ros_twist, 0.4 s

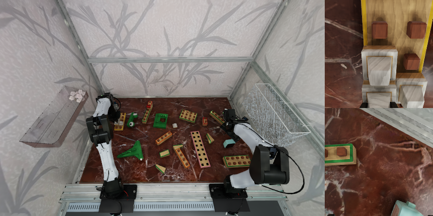R 316 -402 110, 28 -49 -83, -86 -50 1, 84. L 449 409 58, 1 1 -100, 2 -100 -1, 19. Camera -116 56 886, 64 0 -77, -1 -100 -1

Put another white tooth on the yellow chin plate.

right_twist: {linear: {x: 0.000, y: 0.000, z: 0.000}, angular: {x: 0.00, y: 0.00, z: 0.00}}
right_gripper: {position: 0.083}
left_twist: {linear: {x: -0.013, y: -0.003, z: -0.044}, angular: {x: -0.01, y: 0.07, z: 0.00}}
left_gripper: {position: 0.000}
